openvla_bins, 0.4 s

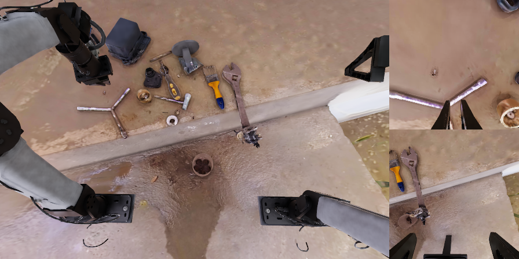R 352 -115 318, 1 -9 100, 100 2 0, 90. L -311 -166 571, -6 20 98, 95 -30 12, 15. Camera 786, -1 -37 -93

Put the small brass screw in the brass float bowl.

128 128 128 128 128 128 251 101 136 157 129 139 149 53
